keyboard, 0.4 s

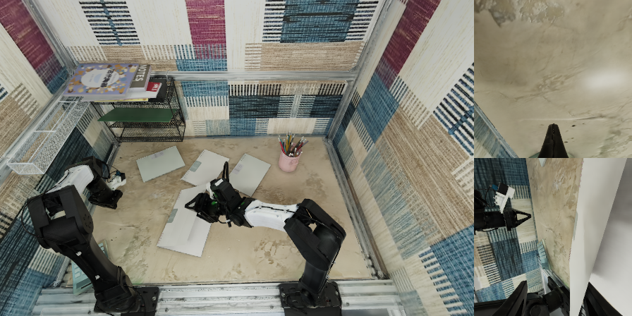R -166 768 377, -85 49 17, 48 87 -9, 57. L -503 840 426, 0 100 -2, 98 -1 -21, 0. Camera 905, 0 78 63, 100 0 0

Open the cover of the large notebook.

R> a38 r30 w7 z9
